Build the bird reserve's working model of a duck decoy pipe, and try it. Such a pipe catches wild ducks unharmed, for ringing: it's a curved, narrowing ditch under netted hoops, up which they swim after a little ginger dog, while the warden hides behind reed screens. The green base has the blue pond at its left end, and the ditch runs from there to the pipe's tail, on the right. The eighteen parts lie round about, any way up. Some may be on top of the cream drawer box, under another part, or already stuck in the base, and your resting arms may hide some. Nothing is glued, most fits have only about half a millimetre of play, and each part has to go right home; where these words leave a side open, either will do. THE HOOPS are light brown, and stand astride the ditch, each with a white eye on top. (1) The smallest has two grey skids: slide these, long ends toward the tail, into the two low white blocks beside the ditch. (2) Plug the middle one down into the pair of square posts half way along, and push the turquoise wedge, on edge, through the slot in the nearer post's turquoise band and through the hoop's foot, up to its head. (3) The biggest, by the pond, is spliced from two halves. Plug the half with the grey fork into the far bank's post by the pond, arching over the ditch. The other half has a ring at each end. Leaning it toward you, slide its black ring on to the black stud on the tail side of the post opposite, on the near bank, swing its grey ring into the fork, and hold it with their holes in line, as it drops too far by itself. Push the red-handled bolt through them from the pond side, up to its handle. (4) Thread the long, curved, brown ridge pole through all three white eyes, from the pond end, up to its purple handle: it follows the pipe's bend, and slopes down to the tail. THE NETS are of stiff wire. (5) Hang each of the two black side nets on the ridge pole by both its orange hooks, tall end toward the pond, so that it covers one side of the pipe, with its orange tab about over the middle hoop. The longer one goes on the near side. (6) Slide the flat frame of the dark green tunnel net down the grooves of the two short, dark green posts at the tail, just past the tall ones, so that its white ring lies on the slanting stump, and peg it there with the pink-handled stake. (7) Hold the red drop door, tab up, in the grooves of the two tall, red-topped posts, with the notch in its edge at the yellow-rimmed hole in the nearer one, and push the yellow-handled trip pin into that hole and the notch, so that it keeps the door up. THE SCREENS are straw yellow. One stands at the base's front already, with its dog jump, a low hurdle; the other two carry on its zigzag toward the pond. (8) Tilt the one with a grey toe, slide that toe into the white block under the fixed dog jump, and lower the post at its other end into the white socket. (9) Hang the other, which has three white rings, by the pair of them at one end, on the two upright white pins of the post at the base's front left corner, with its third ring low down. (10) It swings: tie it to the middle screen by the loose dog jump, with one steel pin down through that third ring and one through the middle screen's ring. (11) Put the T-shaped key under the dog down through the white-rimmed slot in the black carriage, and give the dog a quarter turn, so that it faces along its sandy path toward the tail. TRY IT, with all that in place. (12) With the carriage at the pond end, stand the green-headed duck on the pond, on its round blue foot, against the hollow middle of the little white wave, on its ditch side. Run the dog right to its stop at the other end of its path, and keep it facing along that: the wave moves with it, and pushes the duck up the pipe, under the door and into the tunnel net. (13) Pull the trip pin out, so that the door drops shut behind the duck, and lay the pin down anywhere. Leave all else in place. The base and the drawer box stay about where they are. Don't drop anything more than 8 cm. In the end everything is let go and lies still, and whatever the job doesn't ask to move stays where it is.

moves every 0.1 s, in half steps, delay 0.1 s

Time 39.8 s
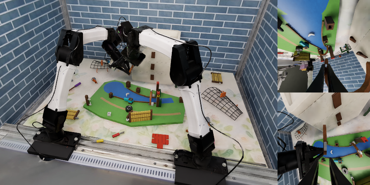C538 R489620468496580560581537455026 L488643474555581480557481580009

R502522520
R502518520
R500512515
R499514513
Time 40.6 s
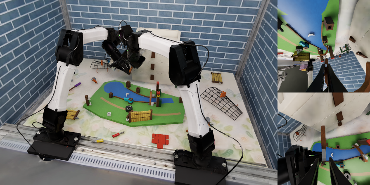C538 R489625471497580560581537454026 L488643475555581481557480580009

R500510509
R500504509
R499502506
R502502505
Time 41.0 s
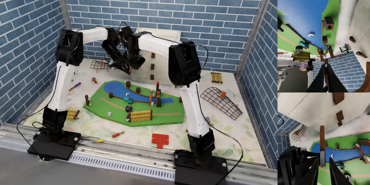C538 R489626472498580560581537454026 L488643475555581481557480580009

R500502504
R501502503
hold
hold
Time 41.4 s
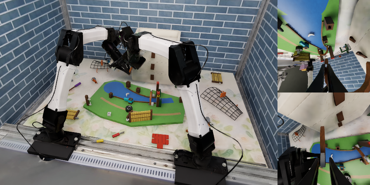C538 R489626472498580561581537455026 L488643475555581481557480580009

hold
R498500499498500499475
R498500499498500499475
R500500500498500499489
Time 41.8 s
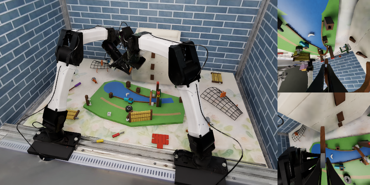C538 R489627472498579561581537455010 L488643475555581481557480580009

R500500500498500499493
R500500500498500499493
R500500500498500499493
hold
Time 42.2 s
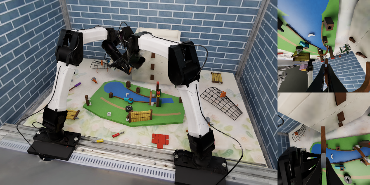C538 R489627472497580560582537455009 L488643475555581481557480580009

hold
hold
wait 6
R512500488497498497493 L500502500500500500517
R520502478492496494493 L500502500500502500517
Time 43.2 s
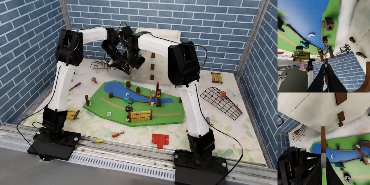C538 R489627472498580560582536455009 L488643475555581481557481580011

R530502465487494490493 L486490496497502501514
R536498457487492490493 L475478491494502504500
R550490435483488488493 L463468499507516503500
R567478416480484487493 L455464509523530501500
